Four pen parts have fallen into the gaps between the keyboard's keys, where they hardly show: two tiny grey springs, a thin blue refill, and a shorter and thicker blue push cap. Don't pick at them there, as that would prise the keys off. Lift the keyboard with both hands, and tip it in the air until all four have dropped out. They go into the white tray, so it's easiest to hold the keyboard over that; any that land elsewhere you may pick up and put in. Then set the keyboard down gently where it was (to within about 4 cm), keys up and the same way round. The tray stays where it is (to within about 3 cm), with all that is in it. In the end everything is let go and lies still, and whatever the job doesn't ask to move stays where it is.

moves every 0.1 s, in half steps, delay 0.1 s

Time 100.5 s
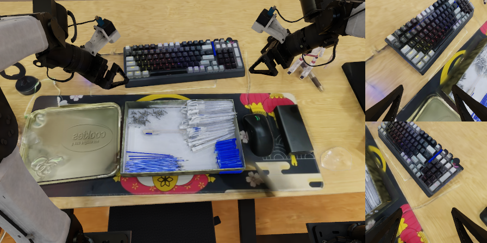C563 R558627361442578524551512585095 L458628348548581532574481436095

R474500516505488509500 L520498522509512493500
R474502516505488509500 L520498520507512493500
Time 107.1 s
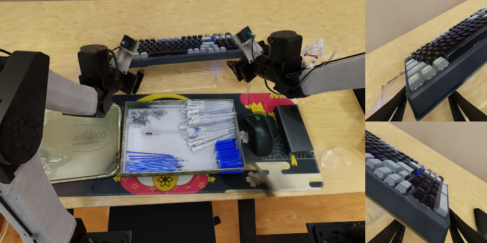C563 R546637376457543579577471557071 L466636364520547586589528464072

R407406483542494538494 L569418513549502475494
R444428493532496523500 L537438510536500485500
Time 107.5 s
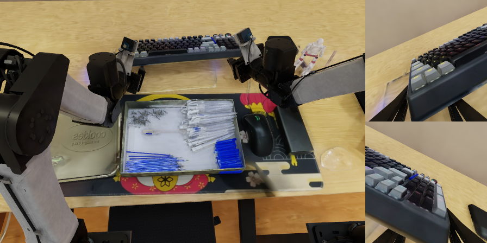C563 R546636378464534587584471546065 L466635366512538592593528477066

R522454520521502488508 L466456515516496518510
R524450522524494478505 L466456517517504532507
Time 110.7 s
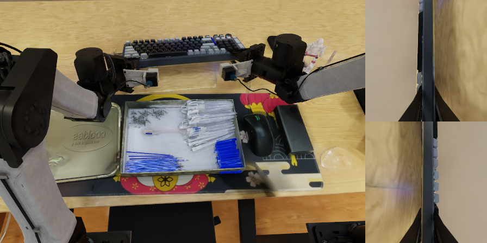C563 R542635376436532570494407537019 L470633366540532586505593463018

R511508495 L490510495496496502490
R509510493 L490510495496496502490
R509508493 L490510495496496502490
R511510493 L490510495496496502490
R511508495 L490510497496496502490
R511508495 L490510497496496502490
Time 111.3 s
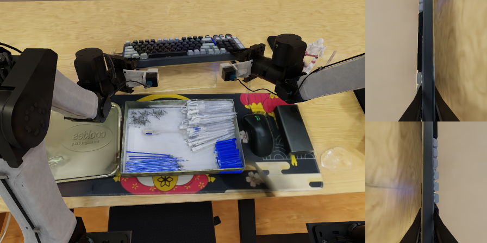C563 R542635376436532570494407537019 L470633366540532586505593464018

R511508495 L490510497496496502490
R511508495 L490510497496496502490
R504468504510502501490 L495470506510498501490
R495428514522500504490 L503432512524502500490
R495370512537500508490 L503380510538502500490
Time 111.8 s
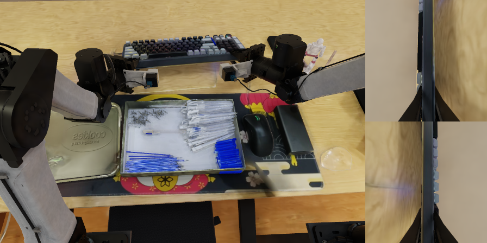C563 R542635376436532570494407537019 L470633366540531586505593464018

R493310507553502511490 L506330505554504501490
R499278486555506511490 L508304485554508499490
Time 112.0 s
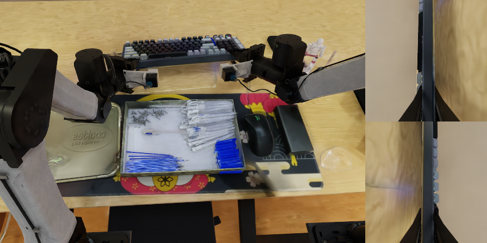C563 R542635375436532570494407537019 L470633365540532586505593464018

R505248472557512514490 L509280473556512499490
R511240433555520515490 L512276439554518501490
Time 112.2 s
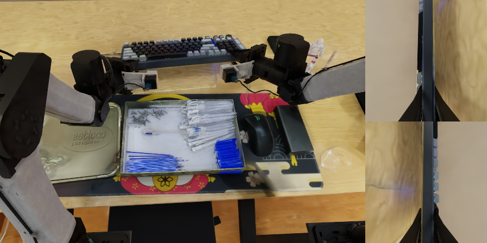C563 R542631372436533570493407537019 L470629362540531586506593464018

R514250397548526519490 L513286407548522503490
R518288359538532522490 L514320375538526504490
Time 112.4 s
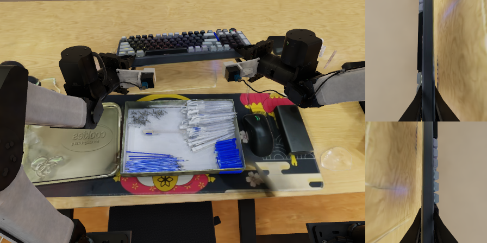C563 R542620364438530573493406533019 L470619356542527586506594467018

R521322343528536523490 L516350359531528507490
R523356344518538524490 L518380361523530506490
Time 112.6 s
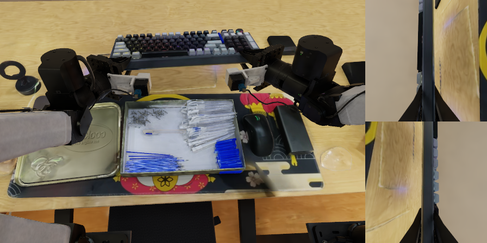C563 R542611350441529576495405532019 L469611345546526585504595469018

R525378352510540525490 L517398369518530506490
R526398362504538524490 L518412375511530507490
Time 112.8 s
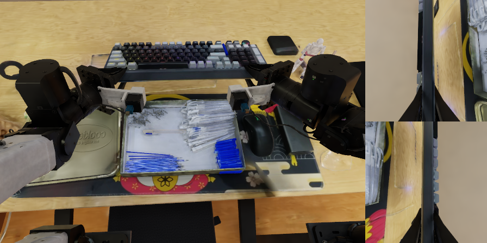C563 R542607334445530578496406534019 L469607333550527582503594467018

R525416366495536526490 L518424375505528507490
R524432374488530525490 L520436375499524506490
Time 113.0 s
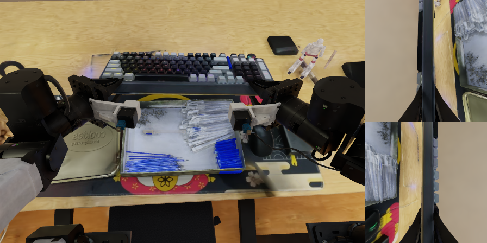C563 R542604320449533580498407537019 L469604323553530579501593464018

R524444380482526524490 L520446375493520505490
R520452395476518524490 L519450387487516505490
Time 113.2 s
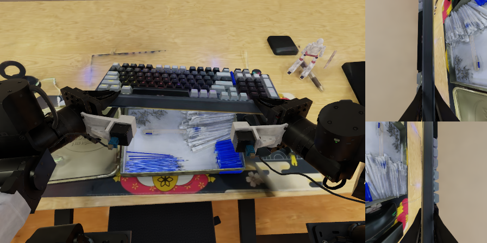C563 R542603308452538579499409542019 L469603313555535576500591458018

R513448407472512523490 L518442397486512503490
R505434424466508523490 L516428417482510502490
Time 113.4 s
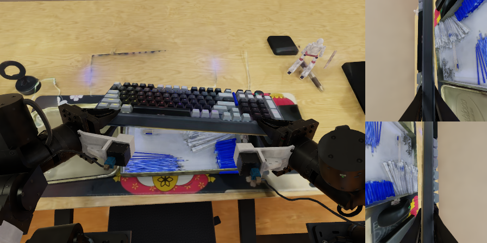C563 R543605297452545575500414552019 L470605303556543571498586449018

R500430434461504524490 L515424431478508502490
R494436441453500524490 L517428445472506501490
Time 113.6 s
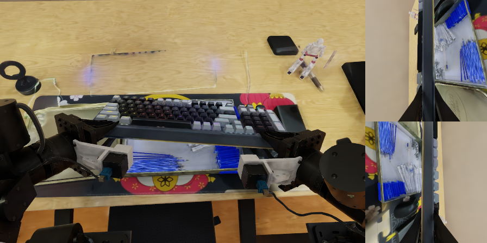C563 R543604290452553570501421561019 L470604296556551566498580440018

R490446443449494525490 L519438454468506501490
R484446454443488525490 L519444472458504498490
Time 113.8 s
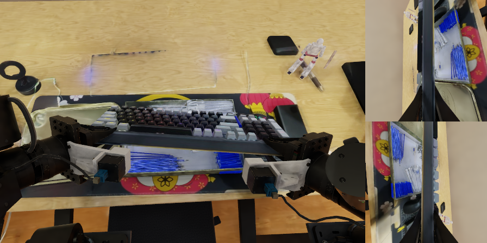C563 R543602285451561562502429570019 L470602291555559559497572430018

R477442466439484524490 L517444486454502498490
R475434493441482524490 L519440510452502497490
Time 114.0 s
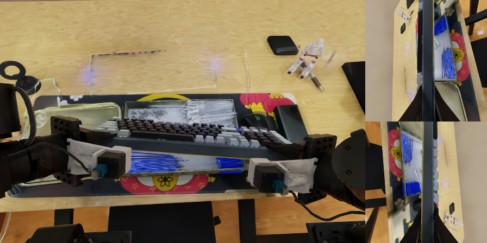C563 R544601282450569551503442581019 L471601288555569547496559419018

R475428512447482527490 L520440524452502495490
R476432524465486525490 L519442530468502495490
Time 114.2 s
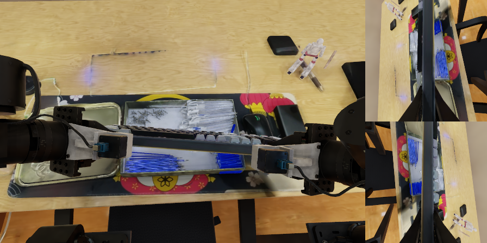C563 R544600282449577538504458591019 L471600289554577534494543410018

R477434530484490525490 L520448526483502492490
R477426532508494523490 L518438520507500491490
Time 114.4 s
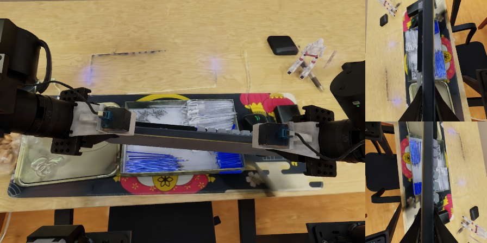C563 R545599285448581528505470595019 L472599293553582523493531405018

R478416536524498520490 L518430524521502490490
R473396554552502521490 L515412548552502487490
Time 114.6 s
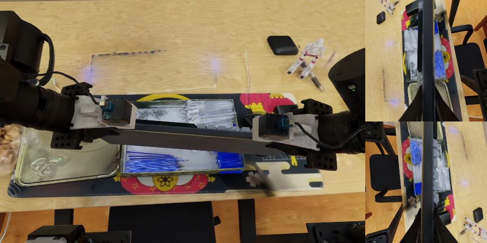C563 R545598286448582525505473596019 L472599293553582520494528404018

R467380573574504523490 L511400569578504487490
R463376593594500525490 L507394589602502488490
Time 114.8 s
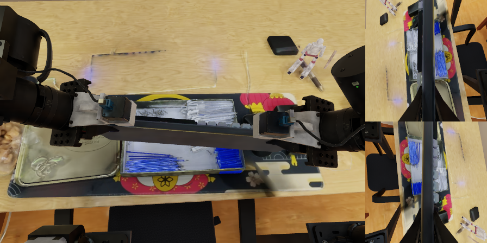C563 R544597288449580530505468595019 L472597295553581525494533406018

R460374603606496528490 L507392597616500487490
R458374622607488533490 L506388619618500487490
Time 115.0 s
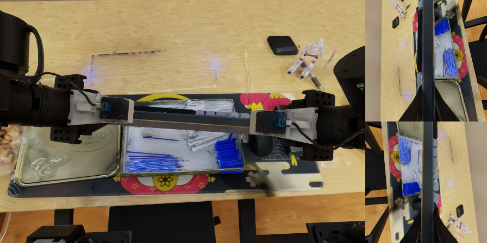C563 R544596294450575543503452588019 L471596299552575539496549413018

R456362640607484535490 L504376639617498491490
R458354679609478533490 L505364675619496494490
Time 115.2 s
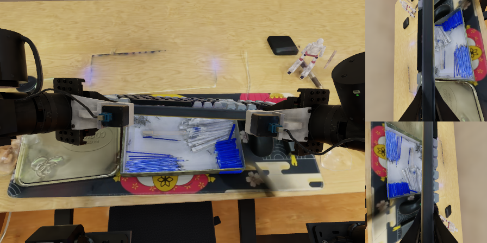C563 R543597301449567553500438579019 L470597305552567553498563422018

R460350705614476531490 L503356697621492494490
R466370722606478526490 L504372707611490497490
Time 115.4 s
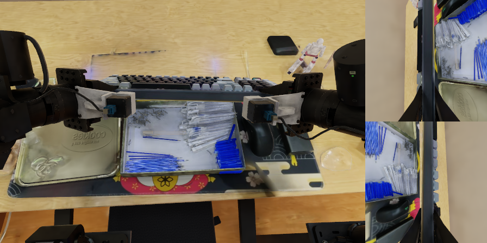C563 R543597314446558560497427568019 L469597315551557564501574433018

R474380723598478524490 L505382712605488496490
R482390703588480521490 L511394694595490497490
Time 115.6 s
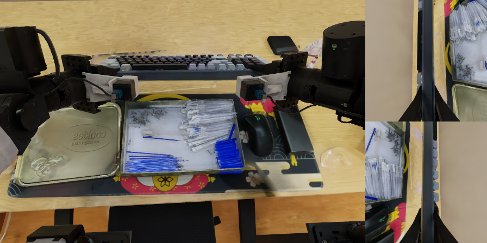C563 R541600330442550564495420559019 L468599328547550572503581442018

R486388686583484516490 L515396674587490494490
R488380666577486514490 L515388656583492496490
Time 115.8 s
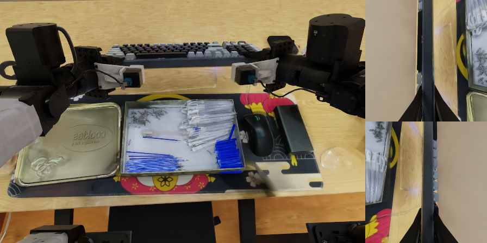C563 R542606345439546565494416554019 L469605341545546577504585447018

R487376657575488513490 L510380642579492498490
R486372647571490515490 L509372634572494499490
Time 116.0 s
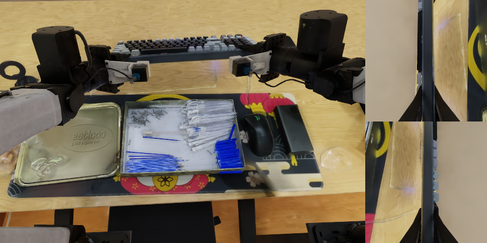C563 R542612356438545565491415551019 L469612350543543579507586450018

R488370640567494517490 L511370632570498501490
R491372616563498516490 L511374612564500500490
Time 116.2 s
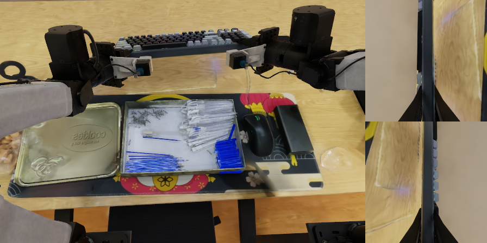C563 R542615366437543565490413548019 L469615357541540582508588453018

R493376594559500516490 L513380592560502500490
R493380568557500516490 L512384565558504500490
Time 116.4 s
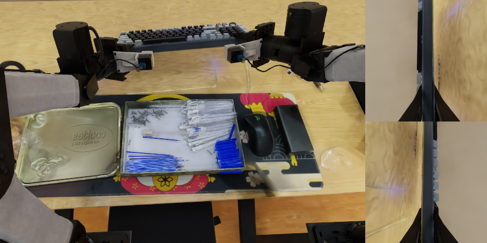C563 R541617372436541565490412546019 L469617364541538583508589455018

R493384554555500515490 L513388554556504499490
R493384548555500517490 L514390546556504501490
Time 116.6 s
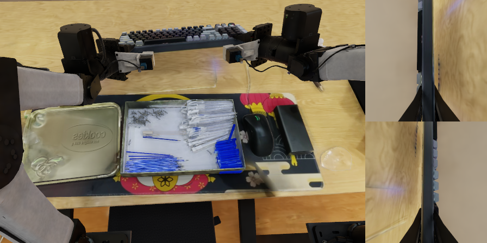C563 R541620374436541565490411545019 L469620366541538583508589456018

R494388544553500517490 L514392544554504501490
R492396539551500515490 L512400539552504501490
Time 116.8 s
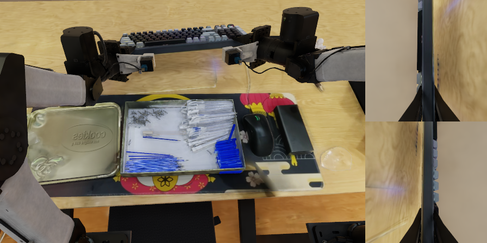C563 R541622375436540566490411544019 L469622367541537584508590457018

R495406536547500515490 L513410535548504499490
R495420532541500514490 L513424529542504500490
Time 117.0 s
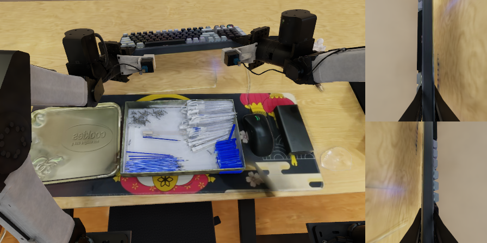C563 R541623376436539566490410543019 L469624367540536584508590458018

R495434528537502512490 L513436527536504500490
R498452522527502509490 L512454521528504499490
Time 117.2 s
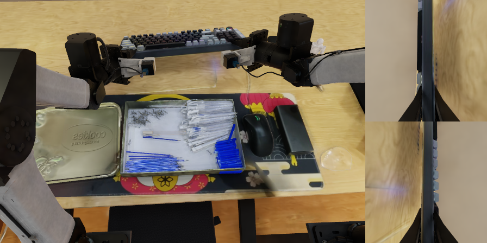C563 R541626376436540566490411544019 L469627367540537584508590457018

R500468520522502506490 L512468519522502498490
R505486513514504503490 L509484511512502499490
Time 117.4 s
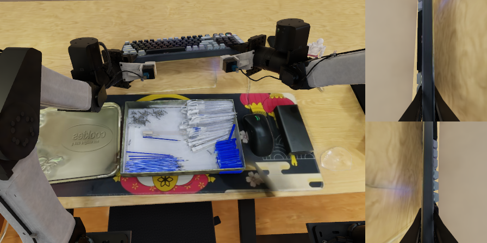C563 R541630375436541565490412546019 L469630367541538583508589455018

R508520503500504500490 L508516501498500498490
R506514501 L506512503
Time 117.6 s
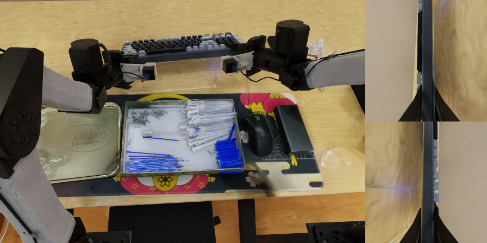C563 R542631376436540566490411545019 L469630367541537583507590456018

R506510501 L506510503
R506506501 L506510503
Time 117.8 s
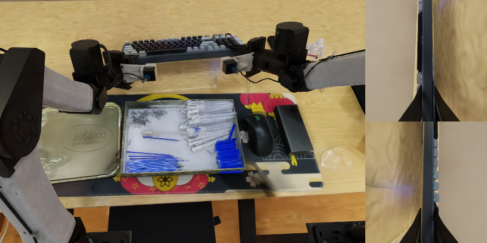C563 R542632376436540566491411545019 L469630366541537583507590457018

R506504501 L506510503
R506504501 L506508503
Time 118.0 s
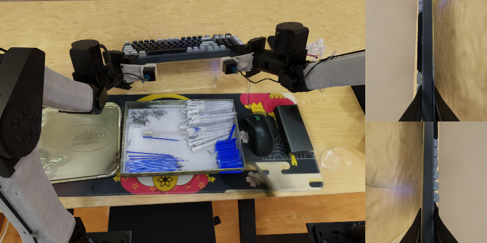C563 R542632376436540566491411545019 L469630366541537583507590457018

R504504500 L506508503
R504504500 L506510503494500495490
R504504500 L506510503
R506504501 L508508503
R506504501 L508508503
R504504500 L508508503
R504504500 L508510503
R504504500 L510508503
R504512496492498495515 L504520496490504499516
R503522494489494493515 L499530492486508501516
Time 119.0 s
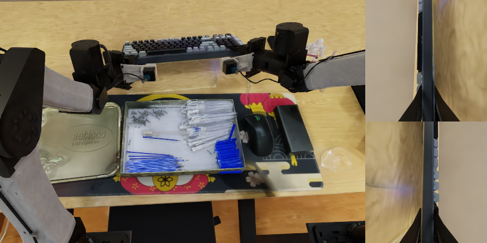C563 R542632376436541566491412546020 L469631366541537583506590457020

R504512496483490492534 L495530491478512502535
R507484507486490495523 L492508497476514502523
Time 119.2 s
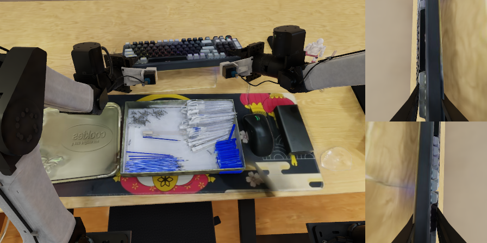C563 R542638373437548561487416552038 L469635364542543580504587451038

R512466517484490498529 L489492505474516499529
R518462522482490500518 L491486507470516499518
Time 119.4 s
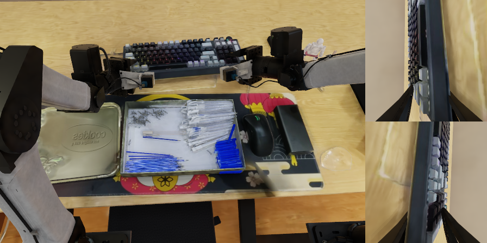C563 R543640371437554556483420558060 L467639363543550575502583444059

R524470520480492498520 L489490505468516499520
R528484517478492494511 L486498501464514502512
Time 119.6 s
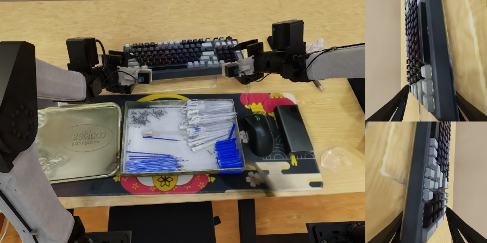C563 R544639372436558550481425563076 L466638364544556570500578438075

R529494513481490490508 L488504497468516503509
R529504509481488488500 L487510493469514507500
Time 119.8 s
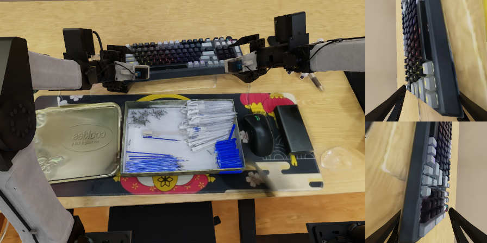C563 R545638373436562545478429567084 L465638365546561564497573432084

R527502507483488486500 L483508492473512507500
R526498505485490487500 L479506492475510510500
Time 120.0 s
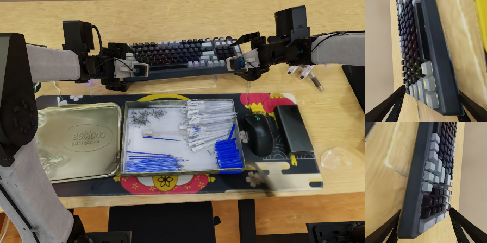C563 R547639373437566541474433569086 L465638365548566558492569428086

R522492504491492489500 L473500493483506508500
R522484506497494492500 L468494497489502509500
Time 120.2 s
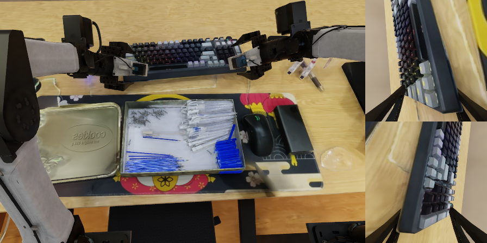C563 R548639373438570536470437571086 L464639364549570553489565425086

R528488505501498494500 L464496495493498509500
R532490505501502494500 L463498492495494510500
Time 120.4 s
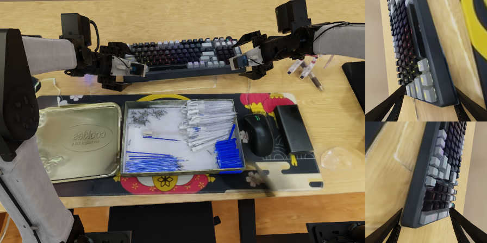C563 R550639373439572534467439572086 L463639364549571550486563424086

R540496502495506493500 L455502488489490509500
R545500492485510492500 L448504481481486508500
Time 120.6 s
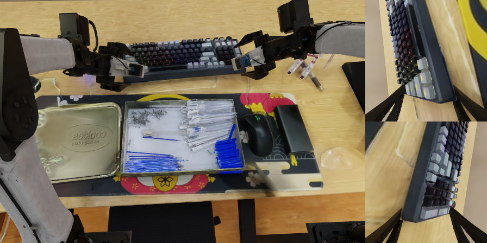C563 R552640373441573534466439572086 L463639363549572550486563424086

R549490495480512494500 L437498482475482508500
R553482497478514494500 L433488485473480507500
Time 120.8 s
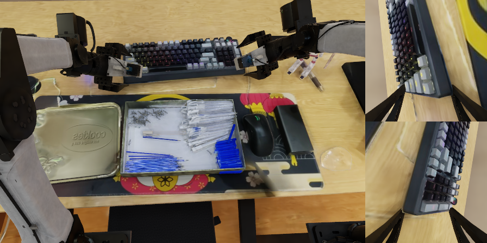C563 R554640373442574533467441574086 L460639362548573548487561421086

R552476505478518496500 L443484490474478503500
R544478504478520498500 L460480494476480500500
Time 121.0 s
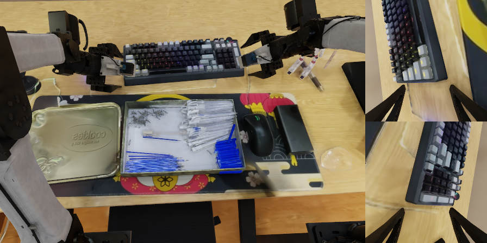C563 R558639373444577532468445577086 L454639361543577546490555417086

R523452470470534501500 L491450469471468491500
R510430439461548506500 L512422443465452485500
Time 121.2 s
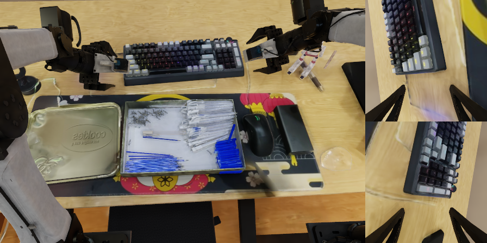C563 R561636374446578532471447580086 L451638360540580544493551414086

R502394418461554508506 L525386428466446483506
R494356413467556511506 L531352425473444483506
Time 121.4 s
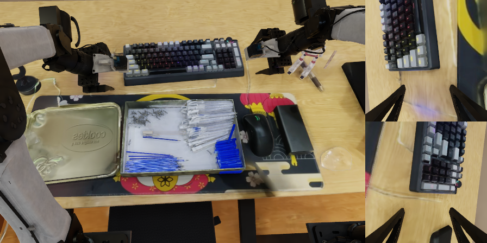C563 R562635370450581529480456588087 L450636355537584540504542409087

R488350416473552513505 L539346431480450482505
R490368417473548513500 L539364431478452482500
